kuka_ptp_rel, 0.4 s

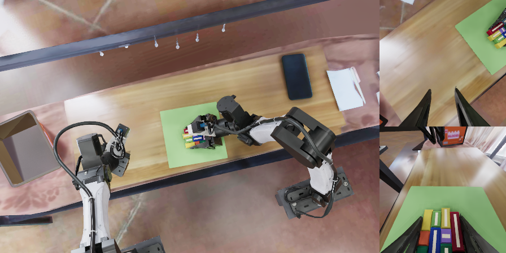R joints 30 119 46 32 -43 -30, 310 3 15, 14 87 -47, 99 -16 -1, 63. L joints -5 89 51 -29 20 37, 333 227 77, 35 -36 -87, -72 -70 0, 40. Camera 79 91 1304, 20 -7 -98, -35 -94 0

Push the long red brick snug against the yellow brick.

R: PTP_REL {A1 -0.06, A2 -0.46, A3 -0.06, A4 0.23, A5 -0.29, A6 -0.17}
R: GRIP(83.7)
L: GRIP(40.3)
